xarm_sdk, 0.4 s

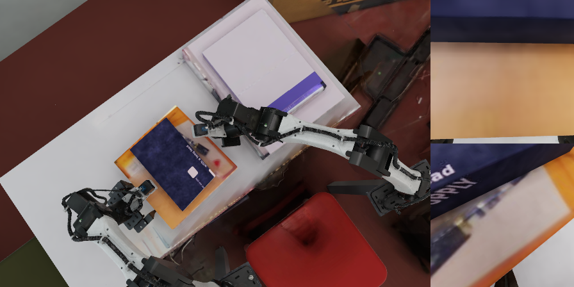R 423 122 64, 25 63 -74, 94 -35 2, 0. L 352 382 59, 5 -52 -85, -98 -21 7, 94. Camera 275 182 1283, 9 -5 -99, -49 -87 0
right.set_servo_cartesian([422.8, 122.2, 63.9, 178.7, -42.6, 70.6])
right.set_gripper_position(0)
left.set_servo_cartesian([351.7, 382.4, 58.7, 175.5, -31.0, -75.8])
left.set_gripper_position(848)

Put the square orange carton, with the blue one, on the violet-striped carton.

right.set_servo_cartesian([402.3, 90.1, 182.2, 179.9, -49.5, 75.7])
left.set_servo_cartesian([381.3, 273.5, 164.8, 176.9, -47.2, -77.3])
left.set_gripper_position(847)
